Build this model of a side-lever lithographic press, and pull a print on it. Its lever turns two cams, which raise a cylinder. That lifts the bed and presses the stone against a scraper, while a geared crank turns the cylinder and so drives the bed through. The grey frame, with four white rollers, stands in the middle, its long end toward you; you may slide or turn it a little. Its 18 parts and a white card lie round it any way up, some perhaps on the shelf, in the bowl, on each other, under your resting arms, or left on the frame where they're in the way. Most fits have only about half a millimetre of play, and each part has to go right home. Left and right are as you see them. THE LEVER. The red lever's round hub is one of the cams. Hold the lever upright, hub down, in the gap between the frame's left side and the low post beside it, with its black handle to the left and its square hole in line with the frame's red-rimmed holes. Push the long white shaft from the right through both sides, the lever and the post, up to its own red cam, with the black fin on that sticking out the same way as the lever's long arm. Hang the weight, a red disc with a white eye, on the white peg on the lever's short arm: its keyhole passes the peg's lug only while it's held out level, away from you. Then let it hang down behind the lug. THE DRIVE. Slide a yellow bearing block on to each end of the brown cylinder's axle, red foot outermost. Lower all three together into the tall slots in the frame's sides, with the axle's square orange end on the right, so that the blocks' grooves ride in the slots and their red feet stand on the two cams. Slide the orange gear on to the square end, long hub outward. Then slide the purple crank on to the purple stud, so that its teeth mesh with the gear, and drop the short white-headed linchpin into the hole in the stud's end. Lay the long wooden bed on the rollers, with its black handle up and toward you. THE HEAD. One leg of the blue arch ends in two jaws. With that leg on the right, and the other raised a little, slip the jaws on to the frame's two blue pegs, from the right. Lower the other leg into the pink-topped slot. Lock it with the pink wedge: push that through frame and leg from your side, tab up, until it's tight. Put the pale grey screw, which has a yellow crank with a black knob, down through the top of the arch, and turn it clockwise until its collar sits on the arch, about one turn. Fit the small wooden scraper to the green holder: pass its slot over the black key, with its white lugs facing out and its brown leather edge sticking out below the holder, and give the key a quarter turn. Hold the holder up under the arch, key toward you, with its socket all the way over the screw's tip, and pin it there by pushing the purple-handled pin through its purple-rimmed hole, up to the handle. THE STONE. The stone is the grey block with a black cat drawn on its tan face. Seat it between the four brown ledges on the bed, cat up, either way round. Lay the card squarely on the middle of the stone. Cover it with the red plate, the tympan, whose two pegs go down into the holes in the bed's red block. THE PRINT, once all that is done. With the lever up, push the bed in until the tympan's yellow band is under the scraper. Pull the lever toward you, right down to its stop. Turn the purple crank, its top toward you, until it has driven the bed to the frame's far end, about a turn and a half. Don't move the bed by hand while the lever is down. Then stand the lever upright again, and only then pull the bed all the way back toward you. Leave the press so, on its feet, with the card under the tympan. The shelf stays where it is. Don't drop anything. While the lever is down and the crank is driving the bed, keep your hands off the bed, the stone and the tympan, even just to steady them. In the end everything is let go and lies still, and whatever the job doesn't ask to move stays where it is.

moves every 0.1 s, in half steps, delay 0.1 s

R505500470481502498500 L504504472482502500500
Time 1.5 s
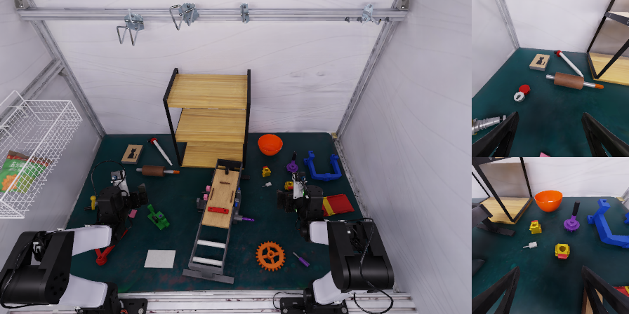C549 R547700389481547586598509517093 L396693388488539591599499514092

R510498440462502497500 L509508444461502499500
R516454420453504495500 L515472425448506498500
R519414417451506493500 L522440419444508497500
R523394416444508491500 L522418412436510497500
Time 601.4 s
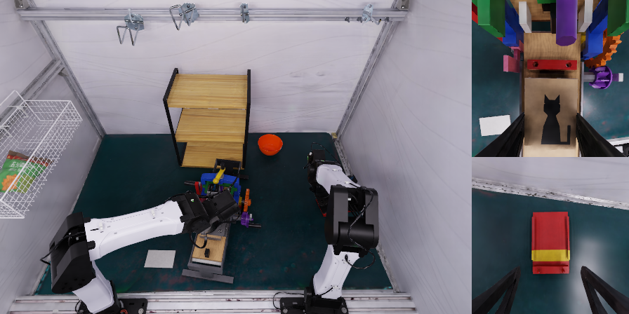C549 R585705379545588512518504402091 L477687348507591541599499484068

L495500468
L492500473
L491500480
L492492485
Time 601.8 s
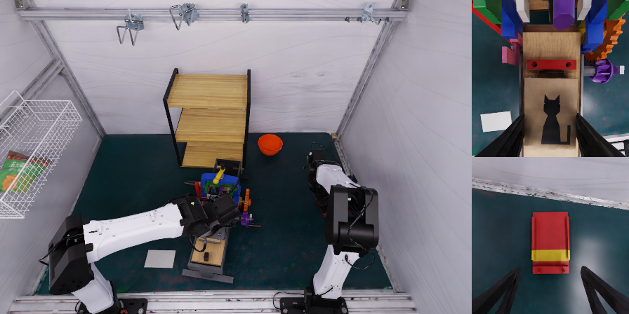C549 R585705379545588512518504402091 L476687345507591541599500484068

L493482487
L495482489
L500482492
L504484501
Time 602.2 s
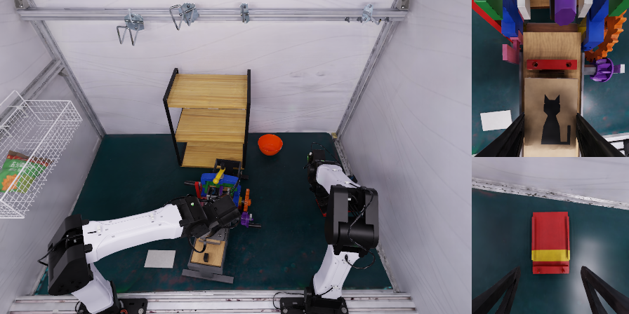C549 R585705379545588512518504402091 L476687344506591540599501484068

L509486512505498495490
L509492510505498495490
L510496508505498495490
L510496506503498495490
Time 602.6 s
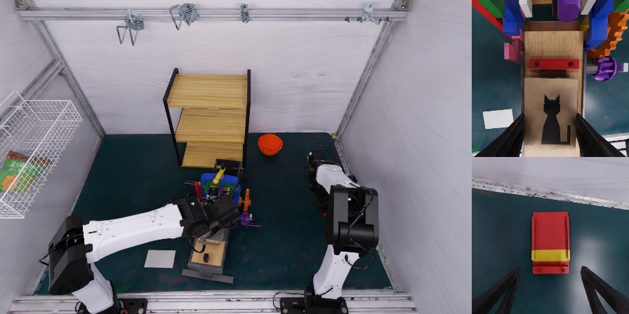C549 R585705379545588512518504402091 L476687344505591540599502484068

L508496506503498495490
L508496506503498495490
L509496504503498495490
L509496504503500495490
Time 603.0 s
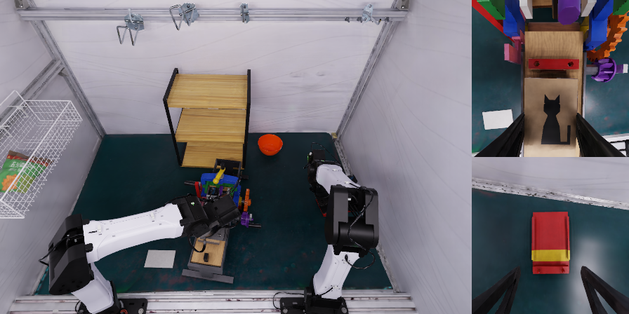C549 R585705379545588512518504402091 L476687345505591540599501484068

L509496504503500495490
L507496503
L507496503
L504496501
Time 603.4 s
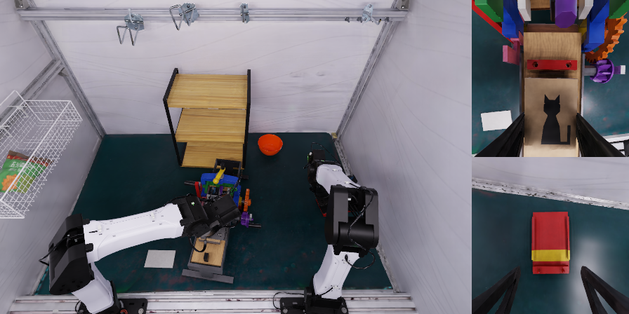C549 R585705379545588512518504402091 L477687345507591541599500484068

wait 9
L498492499501500498490
L498486499
L498486499
L496486501
L496488501
L498486499
L498486499
L498488499
L498488500
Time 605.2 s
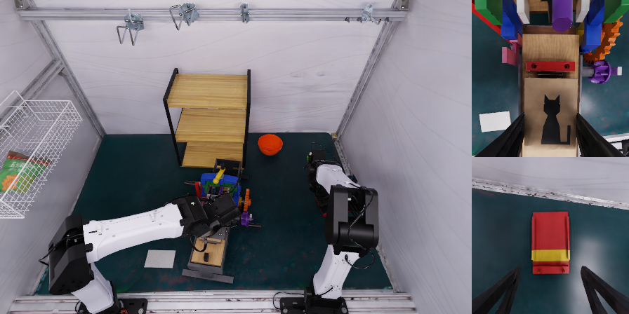C549 R585705379545588512518504402091 L477686345507591541599499484068

L500492500
L500496500
hold
hold
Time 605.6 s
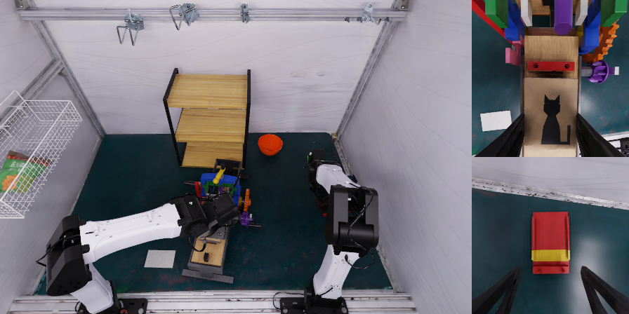C549 R585705379545588512518504402091 L476685345508591542599499484068

L503498505
L504500509
L504500509
L504500509
L504500507
L504502507
L504502507
L504502507
L505502505
L505504503
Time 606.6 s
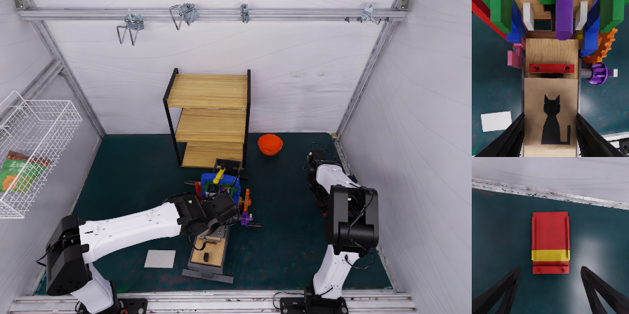C549 R585705379545588512518504402091 L476685346508590542599498484068

L504506501
L502506501
L502506501
L502506500
L502504500
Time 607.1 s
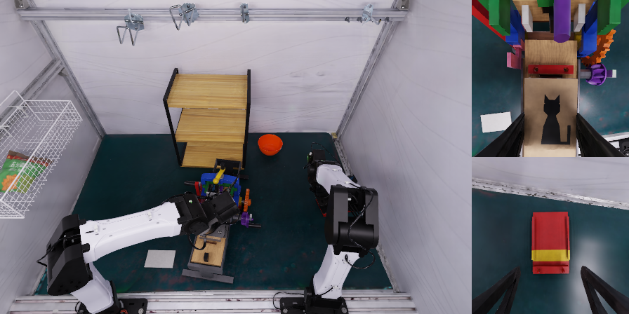C549 R585705379545588512518504402091 L477685346508590542599499484068

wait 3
L500506500499500502490
L500512500497500505490
L500518498497500505490
L500520498495500505490
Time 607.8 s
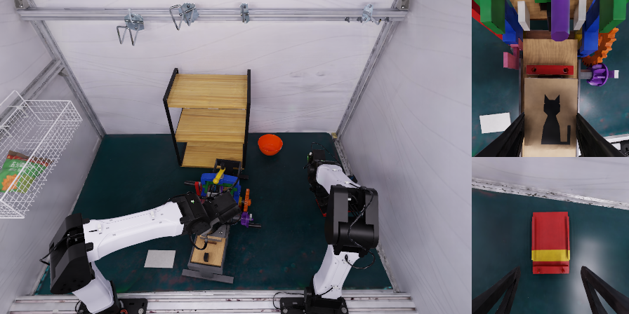C549 R585705379545588512518504402091 L477687347507591541599500484068

L497512497
L497510497
L497510495
L497510495
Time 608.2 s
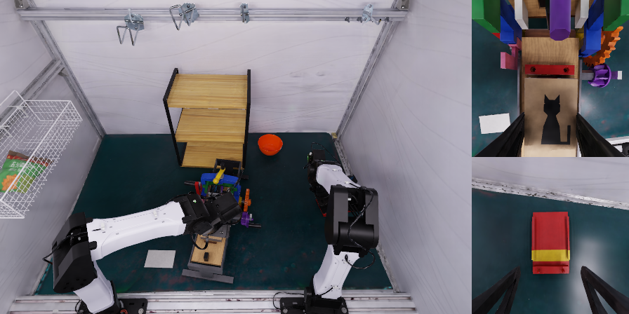C549 R585705379545588512518504402091 L477687347506591541599500484068

L497510495
L497510495
L497510495
L497510495
L497510495
L497510495
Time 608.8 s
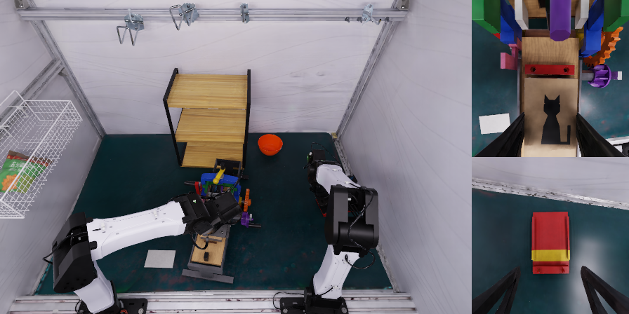C549 R585705379545588512518504402091 L477687347506591541599500484068

L497510495
L497510495
L497510495
L499504494498500500490
L499500494500500500490
L496502491
L493504489
L491504490
L491504490
L493504489
L493504489
L493504489
L494504491
L496502493
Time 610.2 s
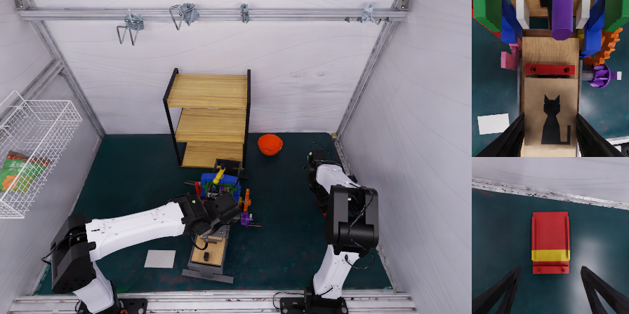C549 R585705379545588512518504402091 L477687346507591542599499485068

L497502497
L498502499
hold
L498502499
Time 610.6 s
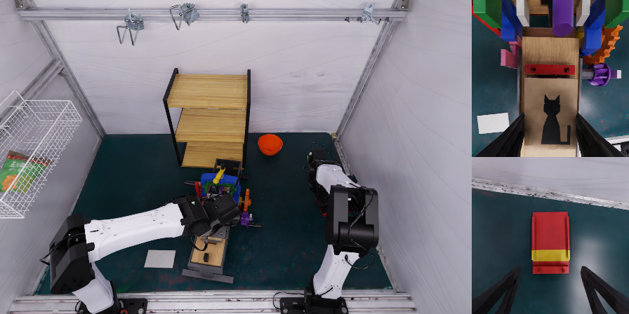C549 R585705379545588512518504402091 L477687346507591542599499485068

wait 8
L498502499500500500490
L495504497
L493506497
L495508497
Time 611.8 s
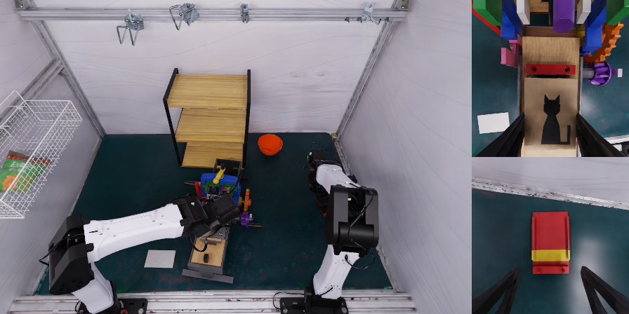C549 R585705379545588512518504402091 L476689345506591542599500484068

L499500502
hold
hold
hold
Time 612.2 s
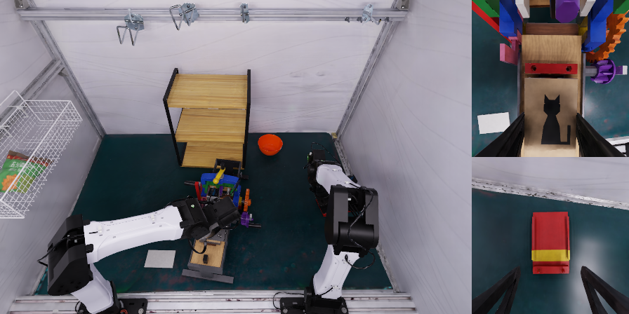C549 R585705379545588512518504402091 L476689345507590542599500484068

hold
hold
L500500500500498498519
L500500500500500500519
L500500500500500500517
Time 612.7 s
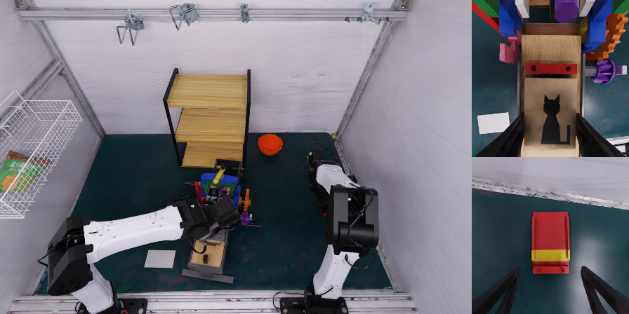C549 R585705379545588512518504402091 L478688344509590542599499483084

L492500502
L492500502
L492500502
L492500502
L492500502
L494500501
L494500501
L494500501
L494500501
L494500501
L494500501
L494500501
L491488496
L488476493497498505500
L487464489
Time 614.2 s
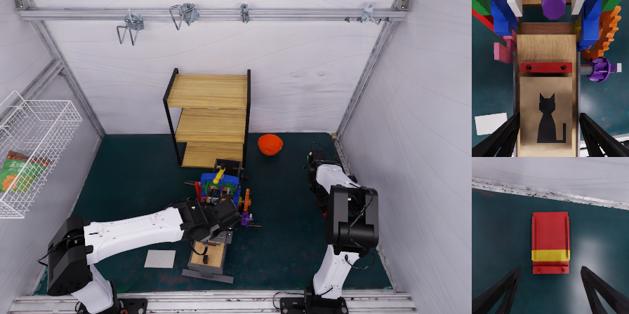C549 R585705379545588512518504402091 L476689343506591541599501483085

L498448490
L511436493507500494500
L519432495512502489500
L523438503513502487500
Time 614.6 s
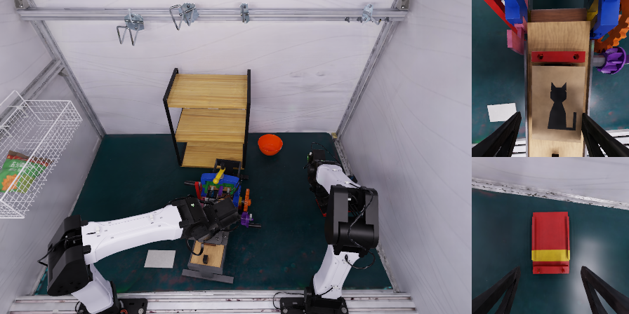C549 R585705379545588512518504402091 L473686340501593536599505484085

L522446507513500487500
L524448513515500484500
L526450512515500484500
L526450514515500484500
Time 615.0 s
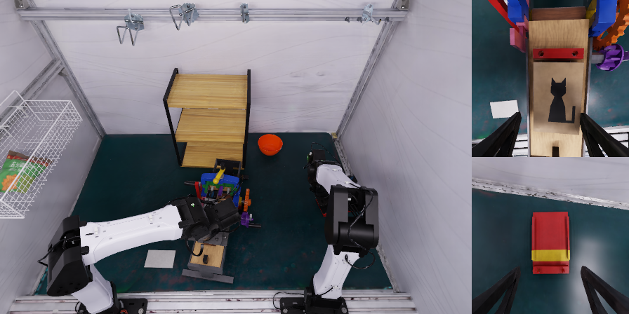C549 R585705379545588512518504402091 L473686340501593536599505484085

L526450514515500484500
L524456515515502486500
L517468512512500489500
L513484509509500494500
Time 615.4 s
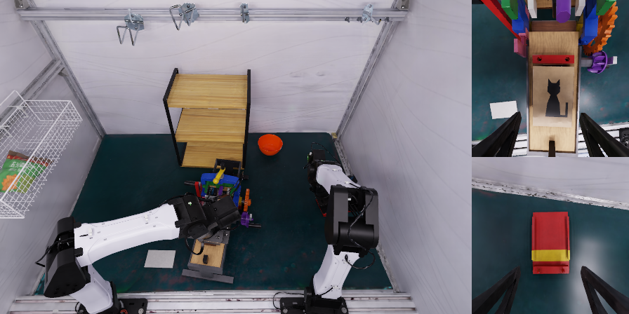C549 R585705379545588512518504402091 L475680341505591540599501484085

L508496506
L507500504
L505500503
L504502501
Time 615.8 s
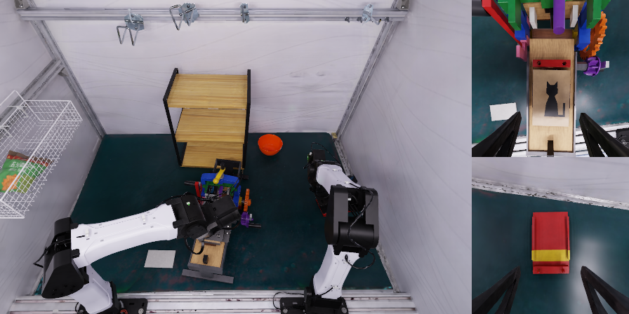C549 R585705379545588512518504402091 L476680341506590542599501484085

hold
hold
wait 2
L481478490494526508492
L460454481489550515492
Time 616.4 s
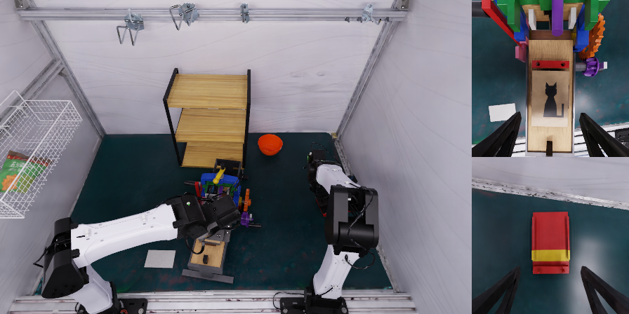C549 R585705379545588512518504402091 L476679341507591542598502479080

L427448470485586516500
L401450462485610516500
L376490455486626518500
L372532446485636522500
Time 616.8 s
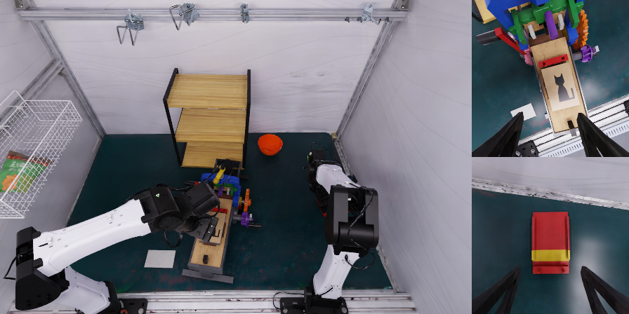C549 R585705379545588512518504402091 L462669339518592535584504445078

L376566445486638526500
L381576448485640524500
L387588455488634519500
L388598463489628515500
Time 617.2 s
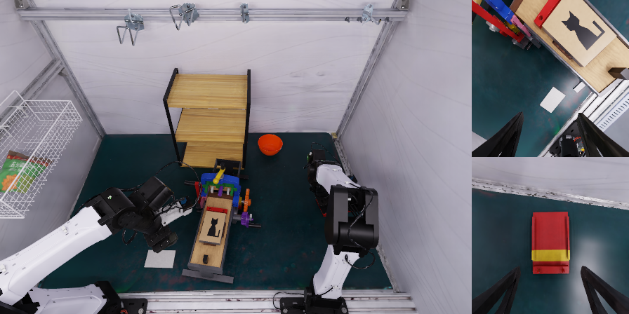C549 R585705379545588512518504402091 L440679336519596518542509410078

L408612468488606511500
L430618475489584505500
L464600478491558498500
L484580485492538494500
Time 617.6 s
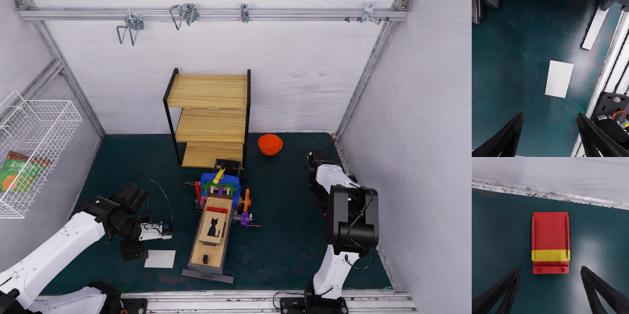C549 R585705379545588512518504402091 L423698331514599503504503400078

L503556487494522491500
L512544483491512490500
L514528482491508490500
L515518484491506490500
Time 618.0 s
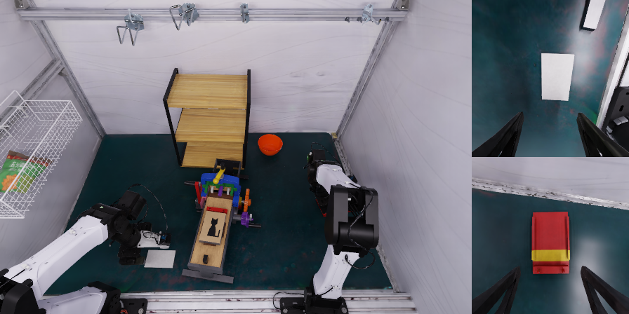C549 R585705379545588512518504402091 L422704331514599503499503400078

L513512485492504492500
L512512483492504492500
L510512481490502492500
L509512479490502492500
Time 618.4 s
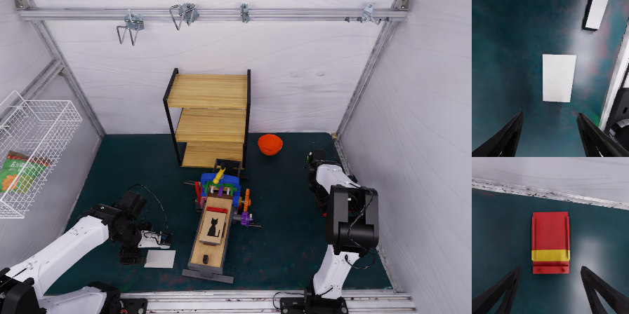C549 R585705379545588512518504402091 L423704332515599503498504400078

L508508482490502492500
L507504488495502495500
L504502493
L501502494
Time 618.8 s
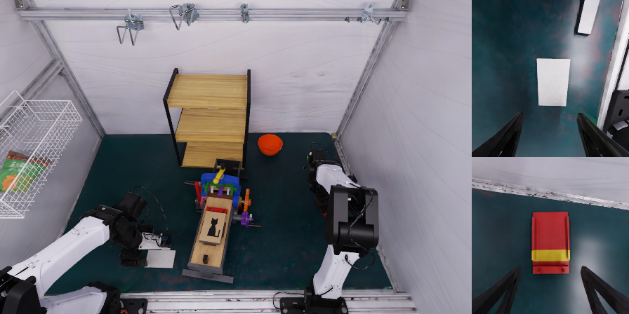C549 R585705379545588512518504402091 L424705330518598500497500400078

L499500496
hold
hold
R508514508501498498500 L503514505502500500500
R516526515501496496500 L507528513504500499500
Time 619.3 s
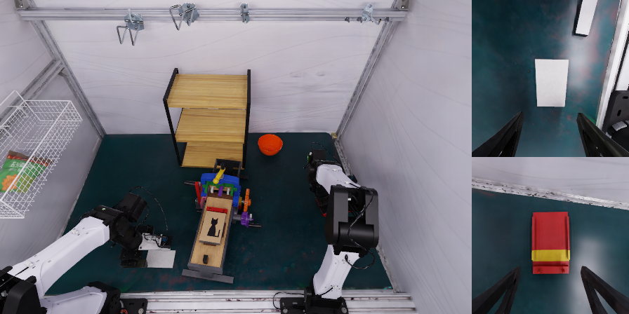C549 R585705379546588513518505402091 L424706329518598499497500400078

R524542515499496494500 L509542512
R527556510495496495500 L514544515
R526566498491498496500 L513542509504500499500
R523562493489498496500 L510540506502498500500
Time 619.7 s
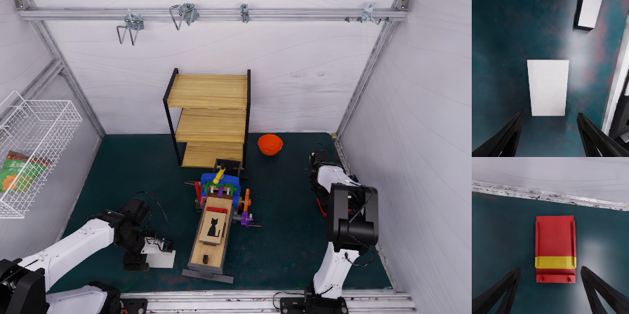C549 R588709381546588514519505402091 L425713328517598497495498400078

R517546492491498496500 L508526506
R510530498493498497500 L506512509
R505522497495498497500 L507502513
R505522495493498497500 L504502509
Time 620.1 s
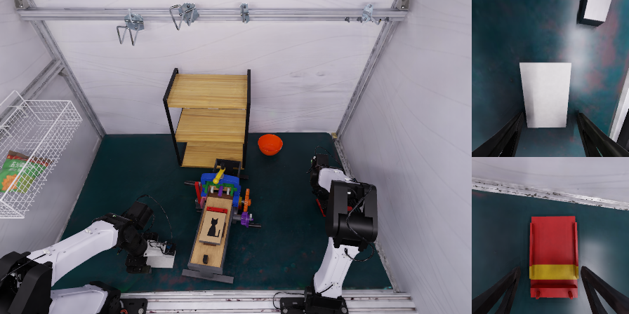C549 R590712381546588513519505402091 L425716328517598497496498400078

R504522493493498497500 L504502507
R504522493493500497500 L503502505
R504520491493500497500 L503502503
R504512493
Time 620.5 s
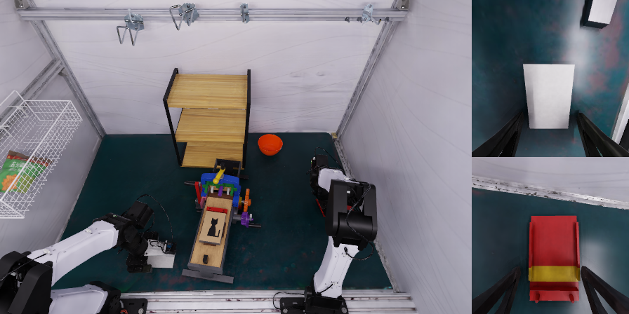C549 R590715381547588512519503402091 L425716329518598498496499400078

R503504497
hold
hold
hold
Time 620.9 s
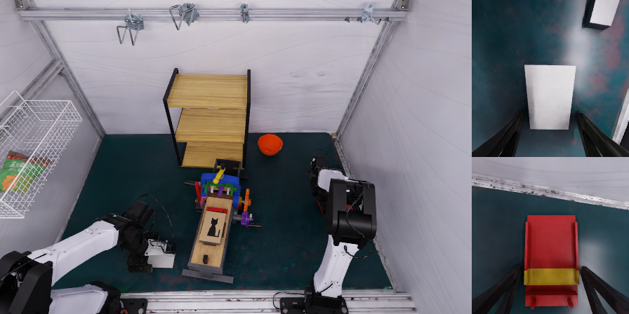C549 R590715380547587511519502402091 L426716329518598498497499400078

hold
R498500500500500502460 L500502500500500500460
R500500500500500502460 L500504500500500500460
R500500500500500502460 L499504496498500500460
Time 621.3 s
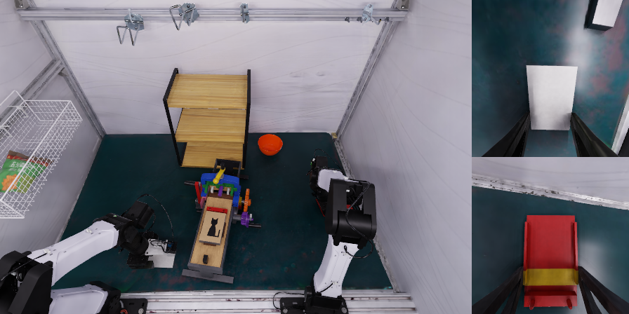C549 R590715380548587511519502402079 L426716330518598499497500400057

R498500500500500502460 L499504494498500500460
R499500502500500502460 L499504494498500500460
L499504494498500500460
L499502494
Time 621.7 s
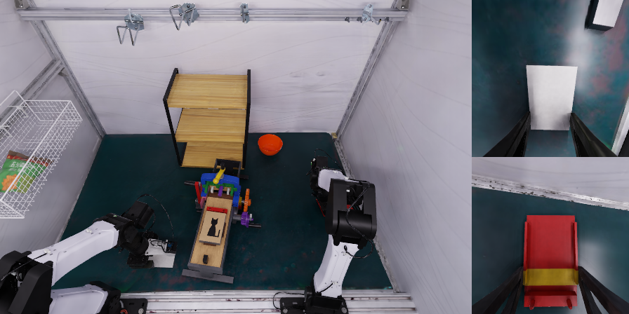C549 R591715380547587511519502402079 L426716330518598499497500400057

L499504494
L499504494
L499502494
L499504494
L499504494
L499502494
L499502494
L499504494
L499504494
L499504494
R497490497 L498492492
R498482492496500501490 L497482488496500501490
R499472496498500500490 L498474492
R502462501502500500490 L500466500500500500490
R502466501 L502468508
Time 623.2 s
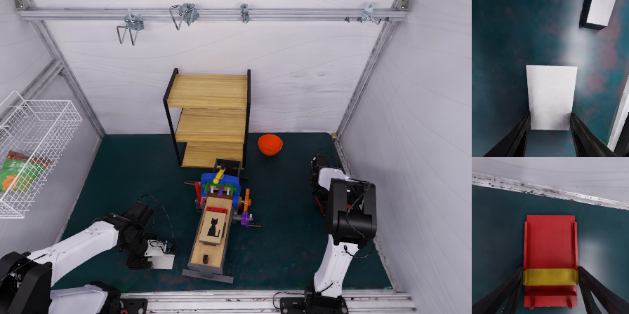C549 R590714380546588509519500402079 L425715327517598496497496400057

R504472501 L505470513507500496490
R504474499505500495490 L505476513507500496490
R504474501505500495490 L506478515507500496490
R504474501505500495490 L506478515507500496490
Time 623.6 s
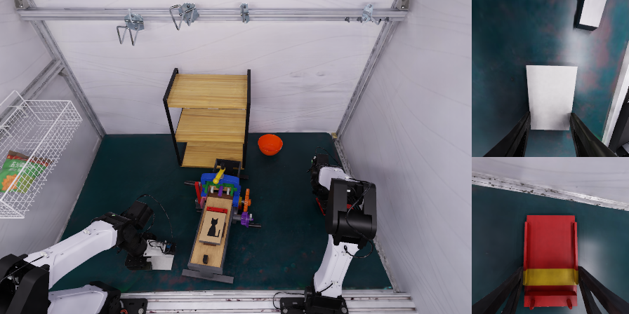C549 R590714380545589509519500402079 L425714327517598496497497400057

R507474503505500495490 L506480515507500496490
R505474503505500495490 L506482515505500497490
R505478503505500495490 L504488509
R504486501 L501494504
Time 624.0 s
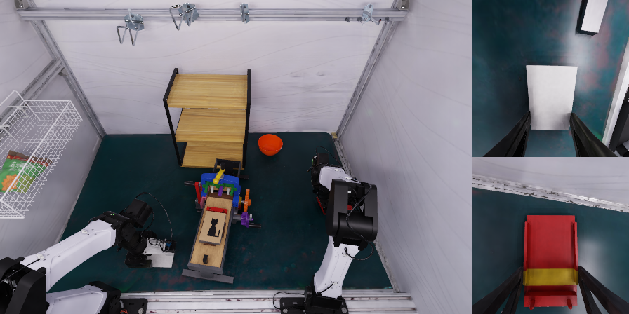C549 R590711380546588511519502402079 L426712329518598499497499400057

R504494501
hold
hold
hold
